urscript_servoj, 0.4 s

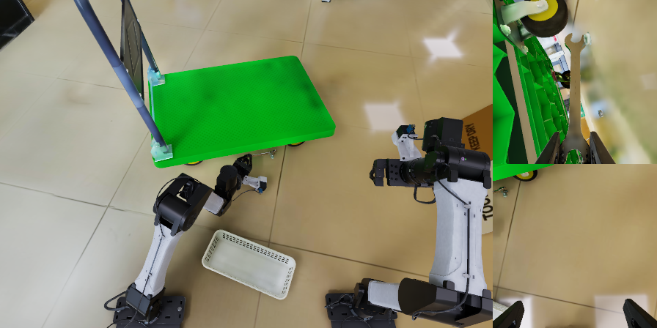R joints -14 78 97 -83 -7 -11, 280 -358 307, 45 1 -89, -3 -100 -3, 95. L joints -31 137 67 61 -5 106, 512 15 56, 89 -44 -16, -1 33 -94, 30. Camera -98 38 931, 56 -2 -83, -2 -100 1
servoj([-0.2405, 1.3557, 1.6932, -1.4514, -0.1207, -0.1873]) # right
rq_move(0) # right
servoj([-0.5466, 2.3934, 1.1622, 1.0656, -0.0932, 1.8460]) # left
rq_move(175) # left

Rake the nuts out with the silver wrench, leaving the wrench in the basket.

servoj([-0.5042, 2.3824, 1.1324, 1.0879, 0.0925, 1.8654]) # left
rq_move(255) # left
